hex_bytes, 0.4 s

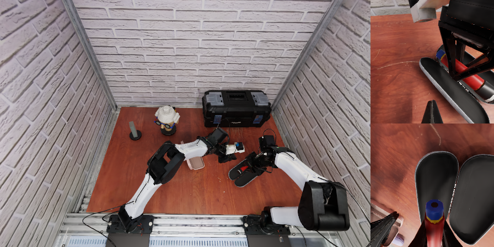R 330 824 371, -31 93 19, 55 34 -76, 18. L 279 821 420, 81 58 -8, -10 0 -99, 0. Camera 900, 1 78 62, 100 -2 0

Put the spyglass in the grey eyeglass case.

8238309427F37FD811F51800800800800800800FFF
